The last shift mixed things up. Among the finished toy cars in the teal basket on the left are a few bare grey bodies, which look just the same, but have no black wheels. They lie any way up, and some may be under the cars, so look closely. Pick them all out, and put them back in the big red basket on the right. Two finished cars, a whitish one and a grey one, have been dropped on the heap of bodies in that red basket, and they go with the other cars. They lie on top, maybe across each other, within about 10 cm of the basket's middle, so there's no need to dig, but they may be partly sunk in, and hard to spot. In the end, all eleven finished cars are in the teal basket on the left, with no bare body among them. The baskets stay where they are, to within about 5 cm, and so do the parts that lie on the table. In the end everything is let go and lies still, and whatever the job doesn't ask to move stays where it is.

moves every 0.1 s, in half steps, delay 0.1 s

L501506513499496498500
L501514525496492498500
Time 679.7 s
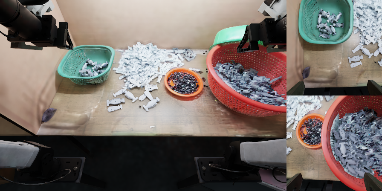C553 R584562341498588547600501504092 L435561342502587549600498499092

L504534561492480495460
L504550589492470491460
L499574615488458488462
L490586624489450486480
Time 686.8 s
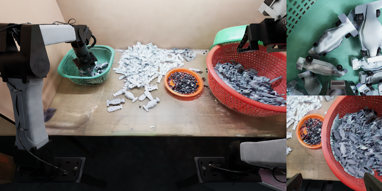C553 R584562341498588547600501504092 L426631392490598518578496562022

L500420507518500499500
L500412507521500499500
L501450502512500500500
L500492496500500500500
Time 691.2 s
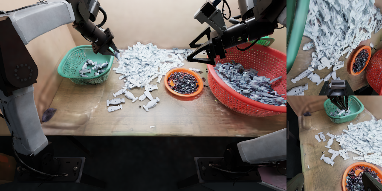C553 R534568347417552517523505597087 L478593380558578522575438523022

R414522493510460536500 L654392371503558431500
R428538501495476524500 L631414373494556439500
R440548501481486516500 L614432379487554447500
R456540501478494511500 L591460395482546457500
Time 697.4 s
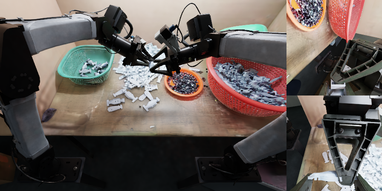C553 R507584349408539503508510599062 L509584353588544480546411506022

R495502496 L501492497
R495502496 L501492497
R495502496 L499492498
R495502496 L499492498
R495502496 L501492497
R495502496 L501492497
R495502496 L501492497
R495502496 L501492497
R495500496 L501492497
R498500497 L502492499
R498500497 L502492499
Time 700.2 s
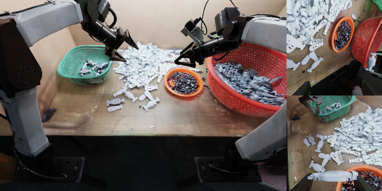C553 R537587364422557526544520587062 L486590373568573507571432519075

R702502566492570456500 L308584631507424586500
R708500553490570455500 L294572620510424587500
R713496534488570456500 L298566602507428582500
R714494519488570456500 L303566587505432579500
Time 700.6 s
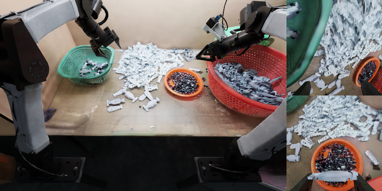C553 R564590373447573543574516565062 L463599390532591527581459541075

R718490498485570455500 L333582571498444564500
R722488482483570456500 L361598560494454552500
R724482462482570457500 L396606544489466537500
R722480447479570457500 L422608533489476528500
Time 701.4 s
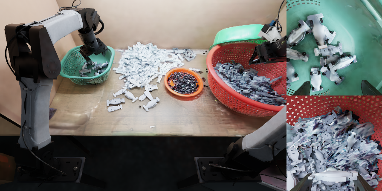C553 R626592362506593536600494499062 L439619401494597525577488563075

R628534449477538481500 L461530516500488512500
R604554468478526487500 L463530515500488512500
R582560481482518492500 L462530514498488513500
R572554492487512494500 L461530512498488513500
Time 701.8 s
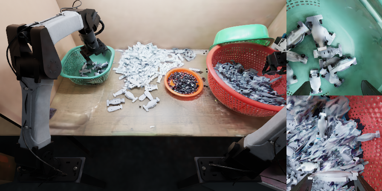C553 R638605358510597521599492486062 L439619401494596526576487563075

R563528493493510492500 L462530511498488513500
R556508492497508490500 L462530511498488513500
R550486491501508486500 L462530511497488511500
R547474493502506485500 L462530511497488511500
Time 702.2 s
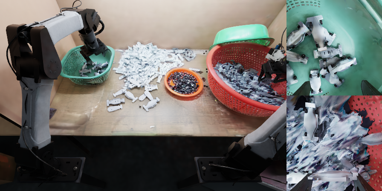C553 R641613358508598516599495485062 L439619401494596526576487563075

R545472490502506485500 L462530511497488511500
R542472489502506487500 L462530511497488511500
R542474489502506487500 L462530511497488511500
R543472491502506487500 L468526509497490511500
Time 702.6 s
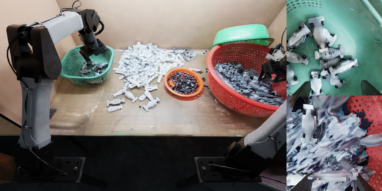C553 R641613358508598516599494484062 L437621402492596525575489565075

R542474489502506487500 L481516507500494507500
R542474489502506487500 L491504505
R541474487502504487500 L496498505
R541476487502504487500 L498498504
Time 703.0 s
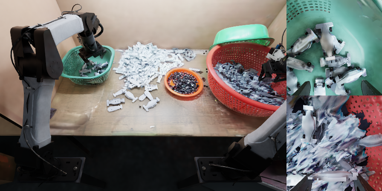C553 R641613358509598516599494484062 L434623402489596524574492567075

R541474487502506487500 L498498504
R541476487502504487500 L498498504
R541476487502504487500 L498498504
R539476488502504487500 L498498504
R541474487502504487500
R541474487502504487500
R539476488502504487500
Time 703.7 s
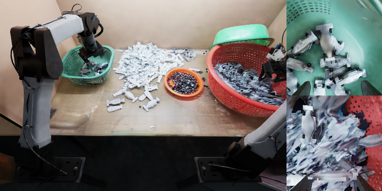C553 R641613358509598516599494484062 L434623403488596525574492567075

R539474488502504487500
R539474488502504487500
R539476488502504487500
R539476488502504487500
R539476488502504487500
R539476488502504487500
R539476488502504487500
R535476488500504488500
R525478495501502490500
R511484498501498495500
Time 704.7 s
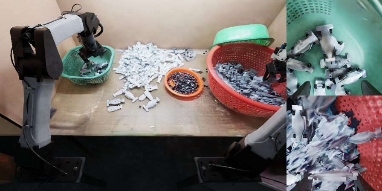C553 R646611357513598516598490481062 L434623403488596525574492567075

R504488500
R504488500
R507498500 L499508503500498504500
R508508502500500500500 L498514504501498509500
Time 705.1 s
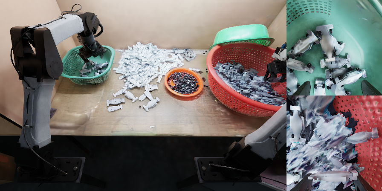C553 R646611357513598516598490481062 L434623403488596525574492567075

R511528503499502503500 L493532509500496516500
R514548503499502505500 L492550510498496524500
R511564503496502509500 L495566508496498521500
R504570500493502511500 L501566509496500516500
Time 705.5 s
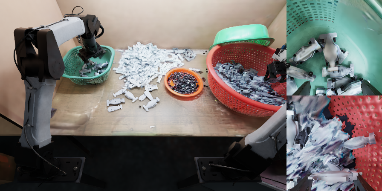C553 R648615358514598517597489480062 L431626405480595526572496570075

R496558498493500511500 L511552503497502511500
R493544497496500509500 L516550500495502508500
R492524498500500507500 L518540494493504504500
R491518496500500507500 L517538490493504504500
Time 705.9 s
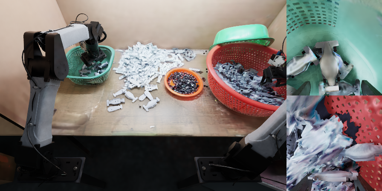C553 R650621359512598515598491480062 L429633407475593526571499570075

R489518493497500507500 L516524493495504503500
R490518492497500507500 L516516493495504503500
R490518492497500507500 L517518490494504501500
R490518492497500507500 L517518490494504501500
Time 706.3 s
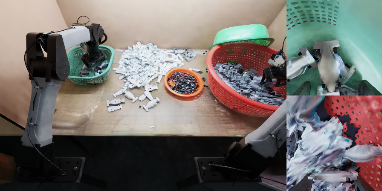C553 R650621359512598515598491480062 L429635407475593525571500571075

R490520492497500507515 L518518491494504501494
R490520492497500507515 L518518491494504501494
R490520492497500507510 L518518491494504501488
R490518492497500507500 L518518491496504500488
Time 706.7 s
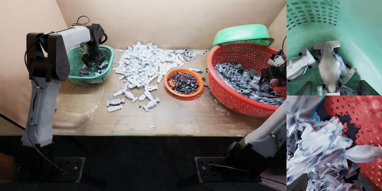C553 R650622359512598515598491480075 L429635407474593525571501571068

R490518492497500507500 L520518490496504500488
R492514495 L518518491496504500488
R493494497501500502500 L519498496499504498494
R495476499506500499500 L519478500503504498494
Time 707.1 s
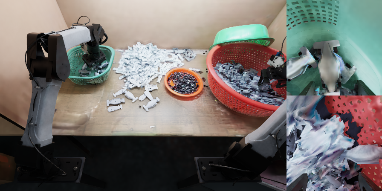C553 R649623359511598514598492480076 L429635407474593525571501571061

R497468499507500496500 L519468500506504499494
R497462499507500496500 L518460503508504498504
R498452501510500494500 L518452503510504497500
R499444503512500493500 L517442506511504496500
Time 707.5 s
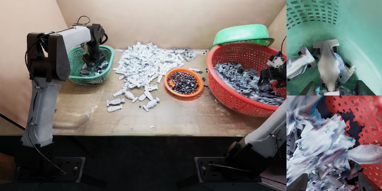C553 R649623359510598514598492480076 L429635407474593525571501570062

R499432503513500490500 L518426508514504496500
R501424502514500489500 L520412509519504496500
R500416500516500488500 L520394509522504494500
R500408500517500485500 L520384509523504496500
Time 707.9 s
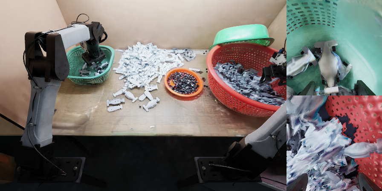C553 R649617359514597518597490480076 L430630408475592529571498570062

R497446499509500492500 L518436503512504497500
R496490498502500499500 L517492497502504499500
R496504498 L515508494
R496504498 L513506495
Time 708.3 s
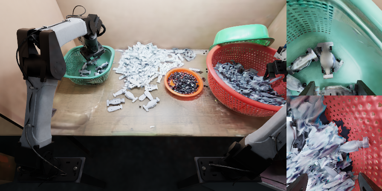C553 R650613359516596521597488479076 L430624409475591533571494570062

R496504498 L512506493
R496504498 L512508493
R496504498 L512506493
R496504498 L512508493
R496504498 L514506492
R496502498 L514506492
L512506493
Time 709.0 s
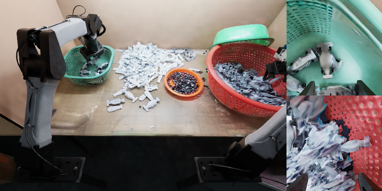C553 R649613359516597521597489480076 L430624409475591533571494570062

L512506493
L514506492
L514506492
L512508493
L512506493
L512506493
L512508493
L514508492
L512508493
L514508492
L512508493
L512506493
L514506492
L512508493
L512506493
L514508492
R500490500502500499500 L512498493
R500482500503500498500 L513490495499502498500
R494454501508496498500 L518466494502504496500
R486426504512494497500 L522442498508506493500
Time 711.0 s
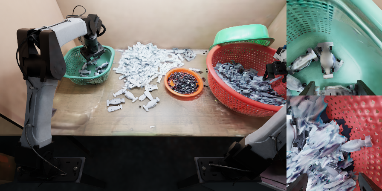C553 R649614359515597520597490480076 L430624408475591532571495570062

R464384505518486503500 L539410491506510483500
R449348512523478507500 L555380483505514474500
R420336529533470513494 L588360480508520455500
R397346543540464516494 L617356474511524444500
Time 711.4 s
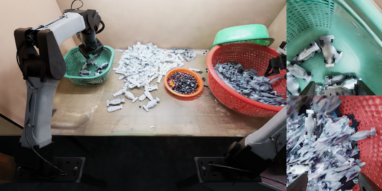C553 R641599357505597525599499485074 L434616406484594529572491569062

R362380561546458522488 L653366472517526431500
R335406579551454523488 L678376471523528421500
R317430576551452528488 L692386458522530415500
R306446562547454532488 L692400435514532415500
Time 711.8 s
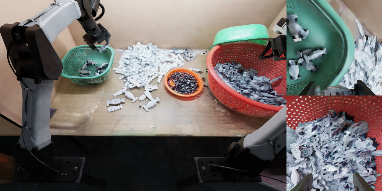C553 R618585367487588545599510508057 L456598405519589542572458556061

R305456539541454538489 L688406409507536414500
R303456524539454542494 L682402387503542415500
R298452501536452544500 L664396361499548417500
R296448482534448545500 L649390344496554419500
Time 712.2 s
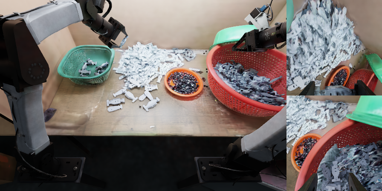C553 R592582373464575555592521532047 L480589397554572544558430542061

R301448458530446547500 L625402328491558426500
R309448441526446547500 L610414318485562432500
R319454419522442549500 L590456323476562444500
R325454402520440549500 L576490334468562454500
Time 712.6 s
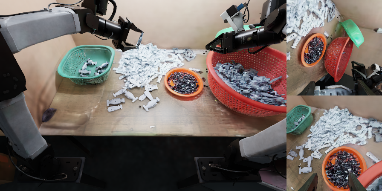C553 R557576367431552550570532563047 L501576374587543523536411527061

R344462390514440547500 L556524360462556467500
R359468384509440543500 L542540379459550473500
R384486406503450536500 L529532408467538480500
R400502429496460528500 L520532428471530487500
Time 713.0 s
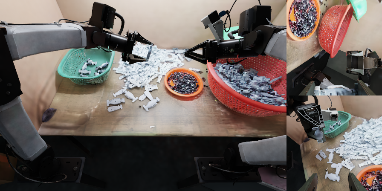C553 R536574353412534532544537582047 L508580361595532501530411533061

R420518464487476517500 L512526446479522492500
R435530488480488510500 L509516460487518494500
R454528502480496505500 L506510466491514496500
R467532508479500503500 L505510469492512498500
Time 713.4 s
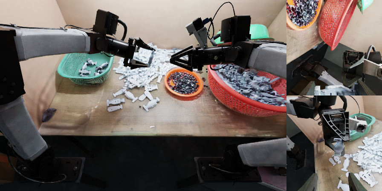C553 R522576347405525518527541587047 L509582357595529492530412538061

R482526506484502500500 L506508471493512497500
R489518504487502498500 L506508471493510497500
R493512504492502498500 L507508473493510497500
R494510506 L505508474493510497500
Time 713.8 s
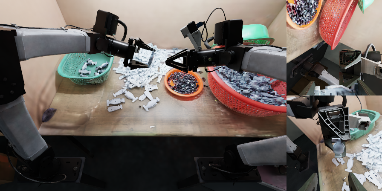C553 R520578348405525517527546584047 L509582356595529491530413538061

R496510505 L504508472495510499500
R496510505 L504508472495510499500
R496510505 L505508474496510498500
R496510505 L505508474496510498500
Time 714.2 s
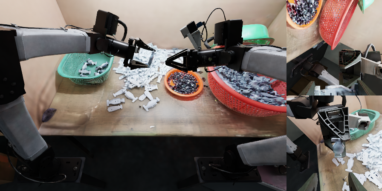C553 R520578348405525517527547584047 L509582356595529491530413539061

R496510505 L505508474496510498500
R496508505 L505508474496510498500
R497504502 L505508474496510498500
L505508474496510498500
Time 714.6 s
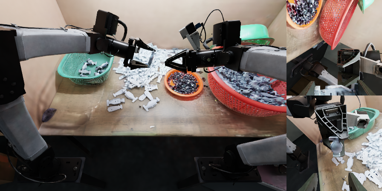C553 R520579348405526517528548583047 L509582356595529491530413539061

L505508474496510498500
L505508476496510498500
L501504483498508497500
L499502491
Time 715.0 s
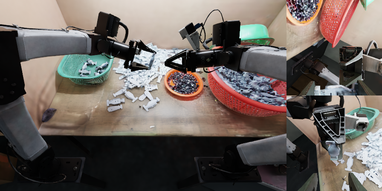C553 R520579348405526517528548583047 L510583354595528487530413539061

L499502494
L500502496
L501502497
L499504498
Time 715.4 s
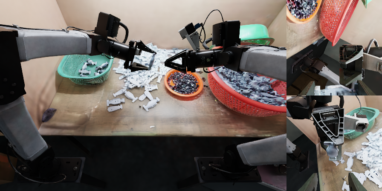C553 R520579348405526517528548583047 L510583353595527486530413539061

L499504498
hold
L499504498
L499504498
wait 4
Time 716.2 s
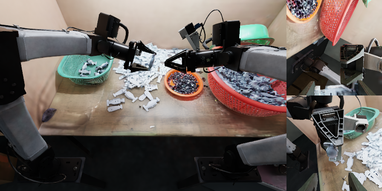C553 R520579348405526517528548583047 L510583353595527486530413539061

R490500503
R480504505
R461508509
R451514511
R448520510495504499500
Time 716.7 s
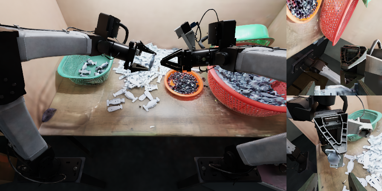C553 R515579349405525516526545585047 L510583353595527486530413539061

R452524513492506498500
R464524510491508496500
R476524510491508496500
R489516509495506499494
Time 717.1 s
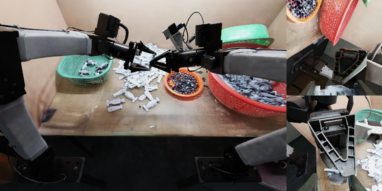C553 R506581350405526516527546584047 L510583353595527486530413539061

R495512508497504499494
R500510504497504499488
R501508502499502498488
R501508502499502498488
